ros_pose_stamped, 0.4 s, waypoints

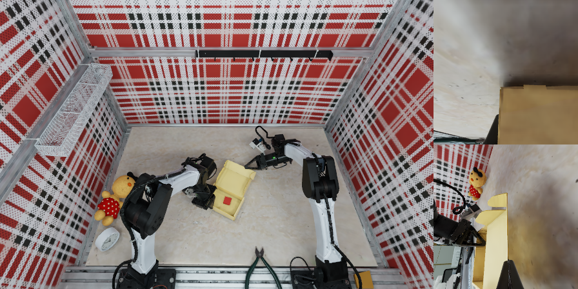R 445 -80 65, -13 93 -33, 41 -25 -88, 1. L 267 88 30, -18 -29 -94, 88 -48 -2, 2. Camera -96 57 911, 62 1 -78, 1 -100 0
right_pose: {position: {x: 0.4452, y: -0.0801, z: 0.0651}, orientation: {x: -0.788, y: -0.211, z: -0.070, w: 0.575}}
right_gripper: {position: 0.0011}
left_pose: {position: {x: 0.2669, y: 0.0883, z: 0.0298}, orientation: {x: 0.847, y: 0.503, z: -0.153, w: 0.081}}
left_gripper: {position: 0.0018}

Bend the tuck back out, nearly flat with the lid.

right_pose: {position: {x: 0.4414, y: -0.0821, z: 0.0633}, orientation: {x: -0.788, y: -0.219, z: -0.070, w: 0.571}}
right_gripper: {position: 0.0000}
left_pose: {position: {x: 0.2662, y: 0.0907, z: 0.0283}, orientation: {x: 0.848, y: 0.502, z: -0.150, w: 0.080}}
left_gripper: {position: 0.0000}
